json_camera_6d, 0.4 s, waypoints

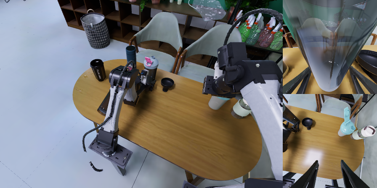R 288 -15 556, 17 14 97, 97 17 -20, 55. L 55 -107 959, 56 -58 59, 83 42 -38, 92. Camera 714, 0 -63 -78
{"right": {"position": [0.288, -0.015, 0.556], "rotation": [0.189, -0.976, 0.108, 0.967, 0.166, -0.195], "gripper": 0.055}, "left": {"position": [0.055, -0.107, 0.959], "rotation": [0.027, -0.700, -0.714, 0.829, 0.415, -0.375], "gripper": 0.092}}

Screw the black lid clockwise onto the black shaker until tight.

{"right": {"position": [0.288, -0.015, 0.556], "rotation": [0.189, -0.976, 0.108, 0.967, 0.165, -0.195], "gripper": 0.056}, "left": {"position": [0.051, -0.122, 0.936], "rotation": [0.008, -0.647, -0.762, 0.828, 0.432, -0.358], "gripper": 0.093}}
